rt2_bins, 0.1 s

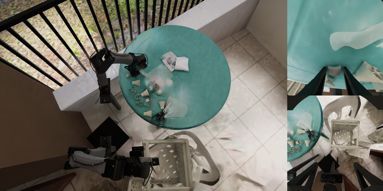R 274 -268 314, 44 3 -90, 3 -100 -2, 92. L 237 353 14, -3 -3 -100, 42 -91 1, 43. Camera 279 -166 1180, 2 27 -96, 100 -7 0

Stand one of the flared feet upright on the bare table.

0 128 128 128 128 128 128 0 128 128 139 128 128 125 134
